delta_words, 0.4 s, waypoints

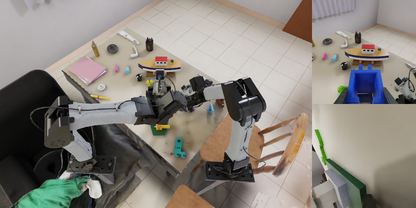R 89 846 498, -75 67 4, 66 75 -7, 0. L 10 593 462, -1 26 96, 100 -1 1, 40. Camera 857, 0 85 53, 100 1 0

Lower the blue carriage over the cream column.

R tipright 1 L right 1 down 9 cw 1 close 40
